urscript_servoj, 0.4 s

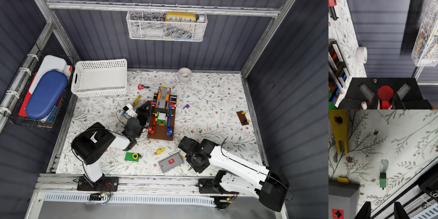R joints 53 65 42 -67 1 104, 92 -177 72, -1 0 -100, -77 -63 1, 30. L joints -39 106 33 73 -20 -88, 390 64 152, 95 -31 1, -1 0 100, 17. Camera -100 -15 981, 48 -1 -88, 2 -100 2
servoj([0.9276, 1.1317, 0.7278, -1.1699, 0.0119, 1.8231]) # right
rq_move(172) # right
servoj([-0.6835, 1.8537, 0.5804, 1.2813, -0.3528, -1.5434]) # left
rq_move(209) # left

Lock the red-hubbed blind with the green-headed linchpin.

servoj([0.9175, 1.1533, 0.6344, -1.0526, 0.0108, 1.8103]) # right
rq_move(176) # right
rq_move(255) # left
